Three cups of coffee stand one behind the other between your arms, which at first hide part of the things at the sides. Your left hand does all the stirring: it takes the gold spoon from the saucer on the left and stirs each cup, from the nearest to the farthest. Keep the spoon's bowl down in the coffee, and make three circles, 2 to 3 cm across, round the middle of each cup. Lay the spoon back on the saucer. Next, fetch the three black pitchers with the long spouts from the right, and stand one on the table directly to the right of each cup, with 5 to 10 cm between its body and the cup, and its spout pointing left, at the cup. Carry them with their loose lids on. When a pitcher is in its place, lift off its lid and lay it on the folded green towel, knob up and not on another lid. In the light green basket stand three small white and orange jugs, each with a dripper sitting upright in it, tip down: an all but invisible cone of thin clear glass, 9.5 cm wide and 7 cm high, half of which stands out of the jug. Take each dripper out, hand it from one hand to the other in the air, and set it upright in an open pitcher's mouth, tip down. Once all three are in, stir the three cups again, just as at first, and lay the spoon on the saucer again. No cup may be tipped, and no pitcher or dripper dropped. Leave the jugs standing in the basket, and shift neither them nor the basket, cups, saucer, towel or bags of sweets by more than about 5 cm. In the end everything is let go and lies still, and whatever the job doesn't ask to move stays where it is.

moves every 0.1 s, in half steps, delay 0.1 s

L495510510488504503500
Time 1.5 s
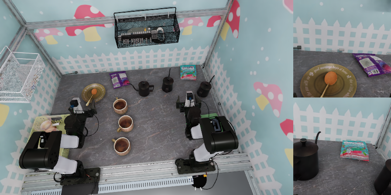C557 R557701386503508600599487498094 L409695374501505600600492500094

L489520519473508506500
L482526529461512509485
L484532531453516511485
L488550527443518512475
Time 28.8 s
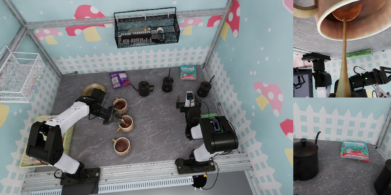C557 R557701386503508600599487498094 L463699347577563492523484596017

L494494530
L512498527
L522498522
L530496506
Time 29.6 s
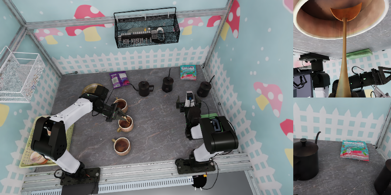C557 R557701386503508600599487498094 L468699350577563490525483595017

L484494469502496504490
L473494480502496504490
L465494487502496504490
L464494503
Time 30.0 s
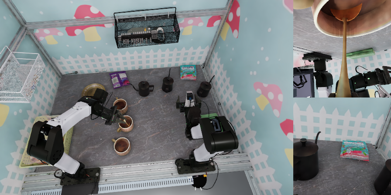C557 R557701386503508600599487498094 L466699346577563491524484596017

L465494513
L487460509
L507428509
L515392517500496504490
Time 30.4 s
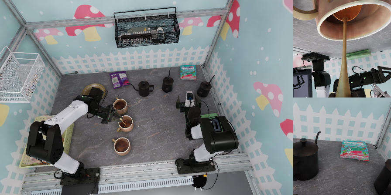C557 R557701386503508600599487498094 L462697348577563493523483596017

L510376523498486506490
L493402536493482508490
L480436549489480507490
L470466558485480509490
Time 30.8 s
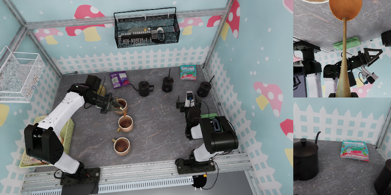C557 R557701386503508600599487498094 L464678355579562499519477596017

L465496570485480509490
L464506574487484509490
L466510574491486507490
L476506550493490508490
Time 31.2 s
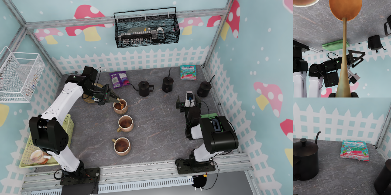C557 R557701386503508600599487498094 L460676368578563502511483598017

L479526541496492506490
L481542537498494506490
L481554545500494506490
L483542539502494506490
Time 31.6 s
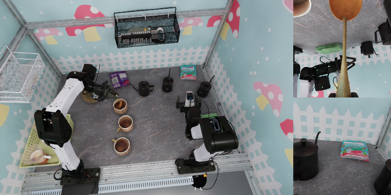C557 R557701386503508600599487498094 L456682376577563503507487599017

L490540525504498506490
L495538512506498504490
L495544508504500504490
L496544506
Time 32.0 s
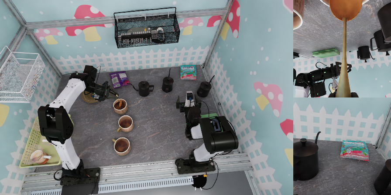C557 R557701386503508600599487498094 L455689378577564504506487599017

L495532512504498504490
L495528510504498504490
L496528506
L496528506
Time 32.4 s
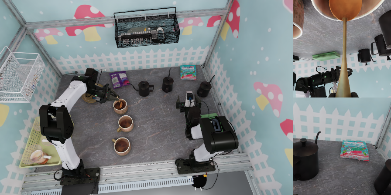C557 R557701386503508600599487498094 L455692378577563505506485599017

L496528504
L496526506
L496524504
L496518504
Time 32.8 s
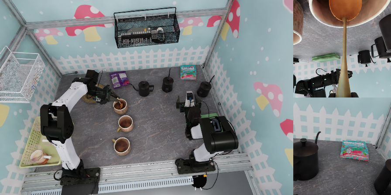C557 R557701386503508600599487498094 L455695379577563505506485599017

L494514502
L494510504
L494510502498498506490
L496510502498498506490
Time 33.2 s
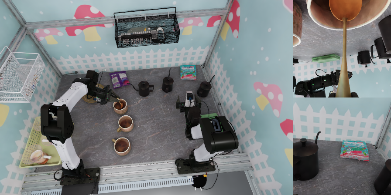C557 R557701386503508600599487498094 L455695379577563506506484599017

L496510502
L496508500
L498504500
hold
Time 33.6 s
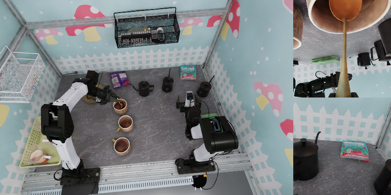C557 R557701386503508600599487498094 L455696379576564506506485599017

hold
hold
hold
hold
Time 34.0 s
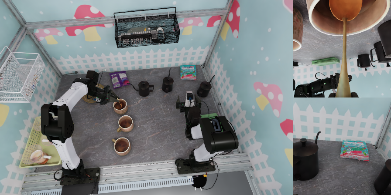C557 R557701386503508600599487498094 L455697379575565506506485599017

L494508502
L486516503
L491516513
L496512524
L514504523
L529496518
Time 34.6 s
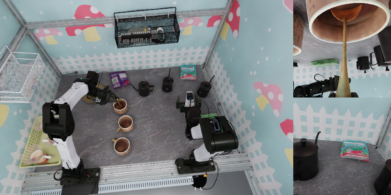C557 R557701386503508600599487498094 L454699382575565505505487599017

L532496498
L535496489
L522496476
L507496464
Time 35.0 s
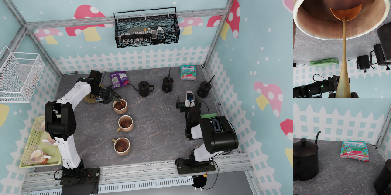C557 R557701386503508600599487498094 L458700381576565505506485599017

L489496463
L478496468
L469496484
L462496495
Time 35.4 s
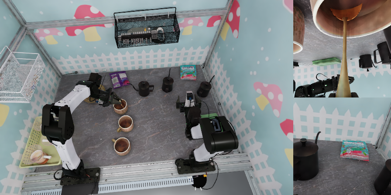C557 R557701386503508600599487498094 L457700377576565505505486599017

L463496509
L470496520
L492496529
L508498531
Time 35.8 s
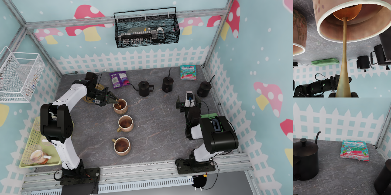C557 R557701386503508600599487498094 L453699380576565506504486599017

L522498522
L531496512
L536496495
L537496487
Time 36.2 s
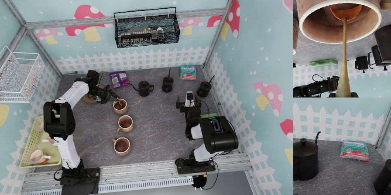C557 R557701386503508600599487498094 L455700382575565505505486599017

L522496478
L507496466
L489496463
L476496466
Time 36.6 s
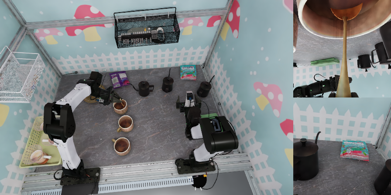C557 R557701386503508600599487498094 L458700378576565506506485599017

L467496481
L462496493
L465496509
L472496520
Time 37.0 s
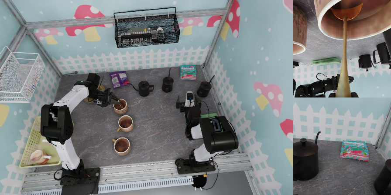C557 R557701386503508600599487498094 L454700377576565506504486599017

L492496531
L508496533
L520496522
L531496510
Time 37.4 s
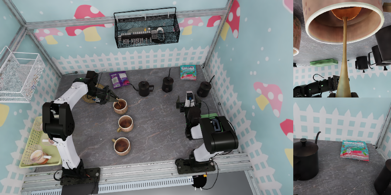C557 R557701386503508600599487498094 L453700382576565506504486599017

L535494495
L537494487
L522494476
L507496466
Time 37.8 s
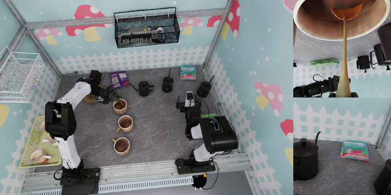C557 R557701386503508600599487498094 L458700381576565505506485599017

L489496465
L478494468
L467494483
L462494493
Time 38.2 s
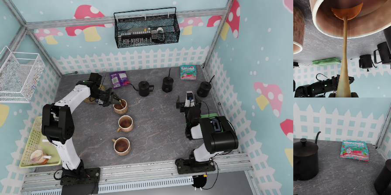C557 R557701386503508600599487498094 L457700377576565505505486599017

L463494509
L472494520
L492496529
L508498533
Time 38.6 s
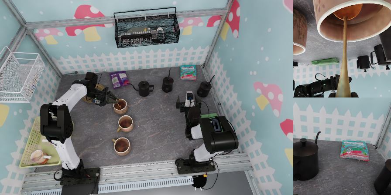C557 R557701386503508600599487498094 L453699379576565506504486599017

L522498522
L531496512
L523466494
L511438483
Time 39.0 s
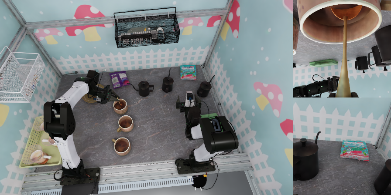C557 R557701386503508600599487498094 L456700382575566504505487599017

L497408484
L495384484506500498490
L497386486508500499490
L497404486506500498490
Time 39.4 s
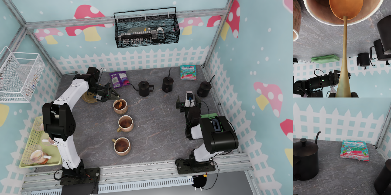C557 R557701386503508600599487498094 L456689381575565505506486599017

L497438484
L497462486
L497472488
L499474492
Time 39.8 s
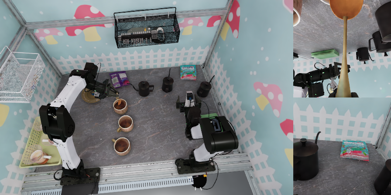C557 R557701386503508600599487498094 L456684380575566504506488599017

L498474496506500498490
L498472498506500498490
L498474498508500499490
L500476498508500499490
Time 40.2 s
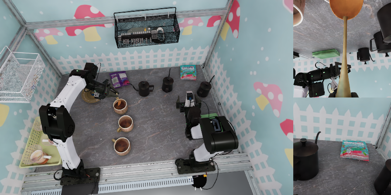C557 R557701386503508600599487498094 L456683379575566504506488599017

L500484500
L500496502
L500506504
L500508504
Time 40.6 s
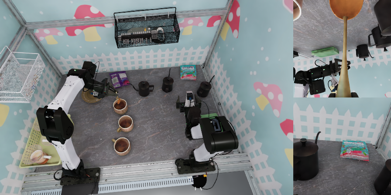C557 R557701386503508600599487498094 L456680379576565506506484599017

L500506504
L500506504
L500506502
L500506502
L500506502
L500506500
L500506500
L500506500
L492492501502506504490
L484476503505510508490
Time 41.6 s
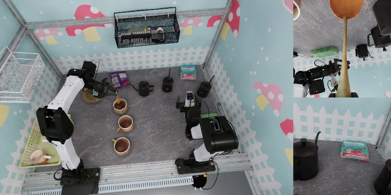C557 R557701386503508600599487498094 L456680379576565506506484599017

L468482504515520517490
L454500499522528526490
L444526494524532532490
L440542493523536536490
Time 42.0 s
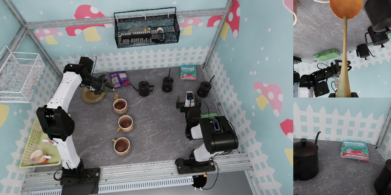C557 R557701386503508600599487498094 L451676381571570507517474595017

L440546497527538536490
L440542499529540536490
L440540501533540537490
L440540503533540539490
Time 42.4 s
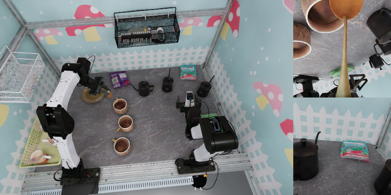C557 R557701386503508600599487498094 L443682382560579507536465586017

L440544503533540539490
L439542507535540539490
L437536509537542537490
L437526513541542537490
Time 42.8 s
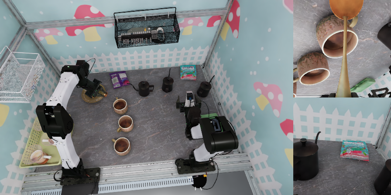C557 R557701386503508600599487498094 L436690382550586507554463576017

L437516515545542538490
L437512515547542538490
L438510519547542538490
L436512523547540538490
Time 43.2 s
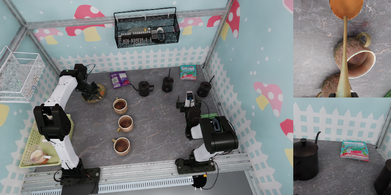C557 R557701386503508600599487498094 L427697382537592513574462555017

L436514527547540538490
L436516529547540540490
L437514531547542540490
L439512534549542540490
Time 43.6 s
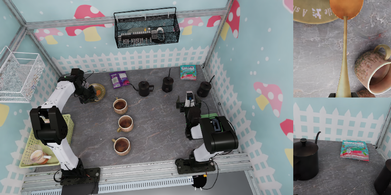C557 R557701386503508600599487498094 L419704382528594520586466538017

L439510536549542540490
L437508537549542540490
L437504541551542540490
L437504541551542540490
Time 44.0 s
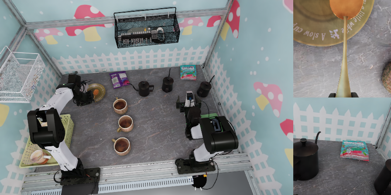C557 R557701386503508600599487498094 L410712383519593532596476513017

L439506542551542540490
L441508544551542540490
L449518544547536538490
L457526545546532534490
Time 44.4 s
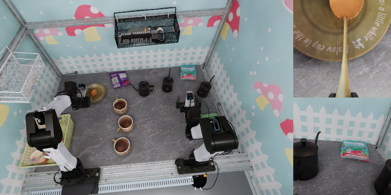C557 R557701386503508600599487498094 L402720383513590542599487495017

L473526544536522525490
L481530539529514518490
L489528535519508511490
L492528525515506509490
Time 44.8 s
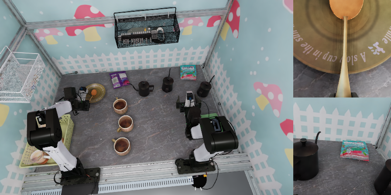C557 R557701386503508600599487498094 L398728386510585552599498484017

R487504513490502503500 L493514519512504507490
R474508524479506506500 L495510510508502507490
R461510539467510512485 L496508504504502504490
R455516545457514513485 L496506504
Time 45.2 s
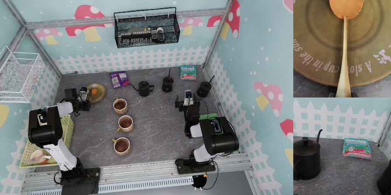C557 R553700390502513599599489499087 L398729388510583555599500483017

R457534543447520514475 L498506502502500504520
R461550537439522513482 L496506502502500504520
R464556531435524511473 L498490502502500504517
R464564527433524511482 L498470502
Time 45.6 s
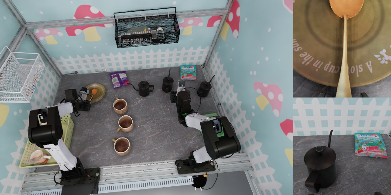C557 R543698400505532595600497495054 L398729388509583555598501483035

R466564520435522509483 L498446504
R471560512439520507491 L500426504
R480552502450518504495 L497412510506500502500
R482544497456516503500 L497412512508500503500
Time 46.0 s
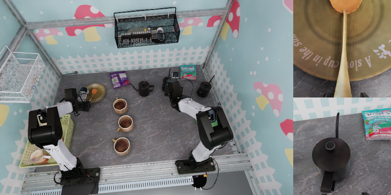C557 R536702405509553584599501489037 L398727387509584553598500482035

R484538495462514501500 L499428508506500502500
R486530497468512502500 L500442502
R490524497474510502500 L500448500
R490520493478508500500 L500446504
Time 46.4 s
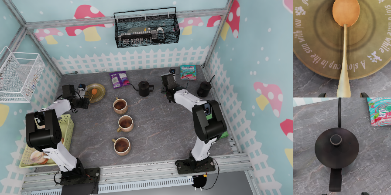C557 R533705407511566574599502483037 L398721387509584554598501482035

R488518495480506500500 L500444506508500503500
R484514499482504501500 L499442508508500503500
R482514501482504503500 L499442508508500503500
R484512499484502501500 L499444510508500503500
